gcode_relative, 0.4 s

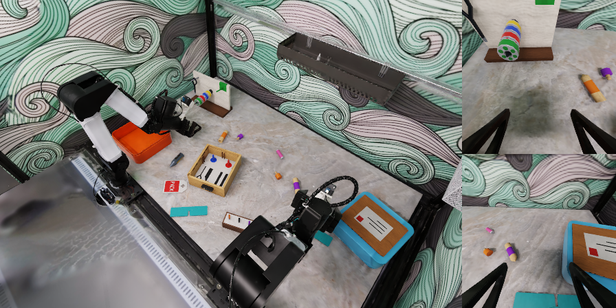R 381 -288 114, 91 13 -39, 13 -99 -4, 95. L 367 324 58, 80 5 -59, 8 -100 2, 95. Camera -96 -360 821, 46 44 -77, 69 -72 0

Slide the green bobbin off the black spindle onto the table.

T2 G91 G1 X19.1 Y18.9 Z9.0 A0.6 B-1.9 C1.0 S71.0
